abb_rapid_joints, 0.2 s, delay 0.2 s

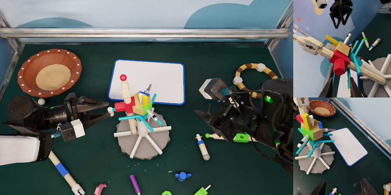R joints 23 53 50 -28 -14 -30, 276 -145 253, 67 54 -51, 73 -61 31, 53. L joints -5 96 28 79 77 42, 292 117 199, 14 -99 5, -59 -12 -80, 30. Camera 4 10 703, 54 -1 -84, -1 -100 1
T_ROB_R: MoveAbsJ [22.8,53.4,50.1,-27.5,-14.1,-29.5], vmax, fine, tool0;
T_ROB_R: g_MoveTo 53.2;
T_ROB_L: MoveAbsJ [-4.9,96.0,28.3,79.4,76.6,41.9], vmax, fine, tool0;
T_ROB_L: g_MoveTo 30.0;

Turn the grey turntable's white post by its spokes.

T_ROB_R: MoveAbsJ [17.5,70.8,56.5,-35.8,-29.0,-51.4], vmax, fine, tool0;
T_ROB_R: g_MoveTo 35.5;
T_ROB_L: MoveAbsJ [-4.9,96.0,28.3,79.3,76.6,41.9], vmax, fine, tool0;
T_ROB_L: g_MoveTo 28.8;
